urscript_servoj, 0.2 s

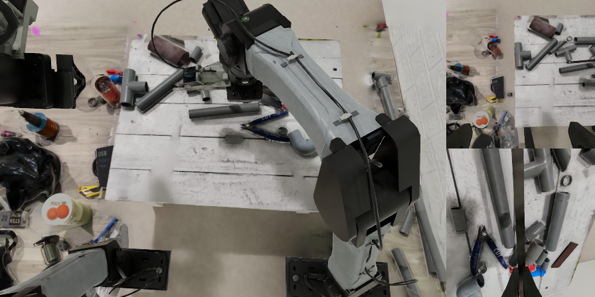R joints 31 117 102 -64 5 -63, 383 -18 123, 21 2 -98, 98 6 21, 6. L joints 12 77 99 -83 7 11, 280 269 318, 48 -2 -88, -2 -100 1, 92. Camera 62 -14 727, 29 5 -96, 5 -100 -4
servoj([0.5423, 2.0385, 1.7872, -1.1253, 0.0947, -1.1033]) # right
rq_move(238) # right
servoj([0.2107, 1.3478, 1.7222, -1.4549, 0.1150, 0.1963]) # left
rq_move(0) # left

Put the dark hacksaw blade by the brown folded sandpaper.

servoj([0.4814, 2.1005, 1.8920, -1.1020, 0.1358, -1.1430]) # right
rq_move(255) # right
